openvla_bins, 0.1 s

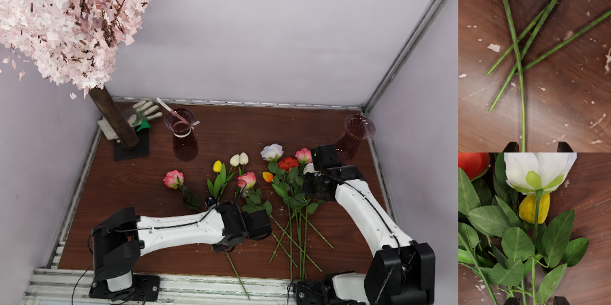R 279 121 911, 8 24 97, 96 25 -14, 21. L -12 252 858, -9 30 95, 88 -42 22, 29. Camera 959, 1 -53 -85

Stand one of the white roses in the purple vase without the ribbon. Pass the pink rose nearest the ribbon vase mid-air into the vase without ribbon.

128 128 128 128 128 128 55 129 129 127 127 128 127 79
